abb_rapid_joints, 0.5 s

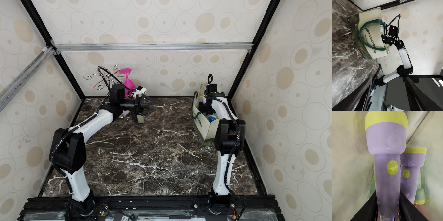R joints -2 123 108 -51 -3 2, 512 -316 109, 40 4 -92, -6 -100 -7, 34. L joints -21 109 86 6 68 -65, 403 -6 287, 3 -99 -12, -15 -12 98, 70. Camera -120 -59 878, 64 -2 -77, -1 -100 1
T_ROB_R: MoveAbsJ [-2.5,123.4,107.7,-50.8,-3.1,2.2], vmax, fine, tool0;
T_ROB_R: g_MoveTo 34.2;
T_ROB_L: MoveAbsJ [-21.3,108.8,86.0,6.1,67.7,-65.4], vmax, fine, tool0;
T_ROB_L: g_MoveTo 70.3;

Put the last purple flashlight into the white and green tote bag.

T_ROB_R: MoveAbsJ [-2.5,124.3,107.5,-51.0,-4.7,3.0], vmax, fine, tool0;
T_ROB_R: g_MoveTo 49.2;
T_ROB_L: g_MoveTo 70.2;
